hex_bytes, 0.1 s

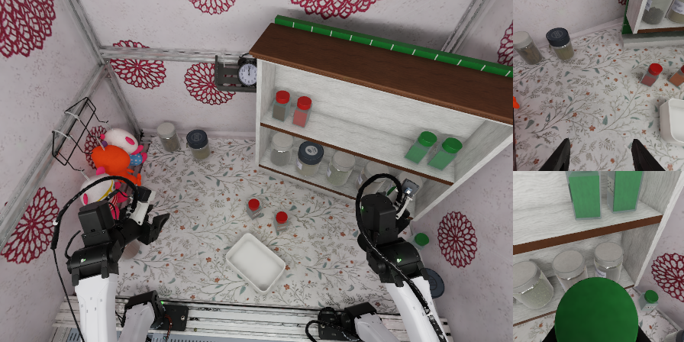R 366 636 344, 58 35 73, 77 5 -64, 42. L -272 714 342, 38 56 74, 88 1 -47, 57. Camera 982, 1 82 57, 100 -1 0

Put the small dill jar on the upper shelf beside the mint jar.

9097867FA86C8097D4B3880080080080080080060A
